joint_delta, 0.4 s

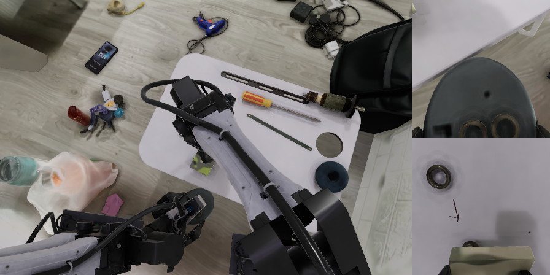R joints 37 106 72 -56 1 56, 270 -32 58, 3 0 -100, -33 -94 -1, 46. L joints -81 73 10 7 -21 -27, 99 4 4, 45 -47 -76, -73 -68 -1, 86. Camera 141 -76 667, 23 9 -97, 12 -99 -6

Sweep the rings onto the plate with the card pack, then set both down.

R478604645493539335456 L500500500500500500459
